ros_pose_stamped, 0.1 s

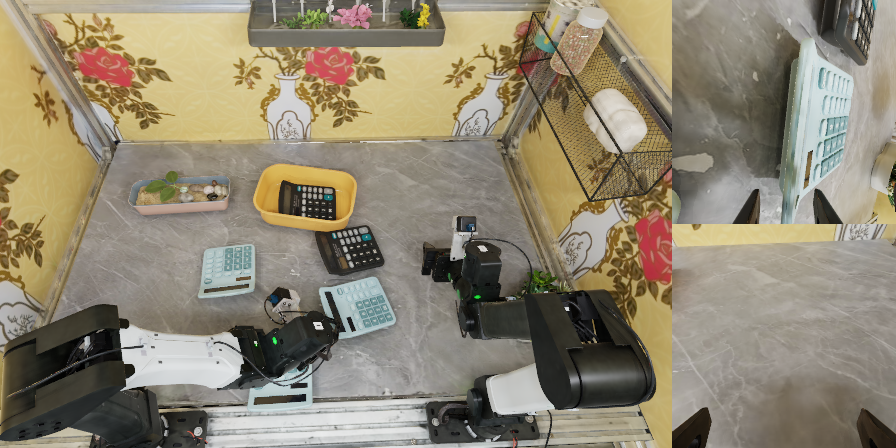R 345 -295 67, 89 2 -46, 0 -100 -5, 93. L 170 -25 50, 50 -51 -70, 32 -64 70, 33. Camera -108 -15 829, 57 -4 -82, -4 -100 2
right_pose: {position: {x: 0.3454, y: -0.2947, z: 0.0666}, orientation: {x: -0.855, y: 0.011, z: -0.518, w: 0.020}}
right_gripper: {position: 0.0928}
left_pose: {position: {x: 0.1700, y: -0.0250, z: 0.0503}, orientation: {x: 0.887, y: 0.250, z: 0.187, w: 0.339}}
left_gripper: {position: 0.0334}

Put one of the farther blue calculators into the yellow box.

left_pose: {position: {x: 0.1820, y: -0.0271, z: 0.0491}, orientation: {x: 0.881, y: 0.251, z: 0.207, w: 0.343}}
left_gripper: {position: 0.0343}
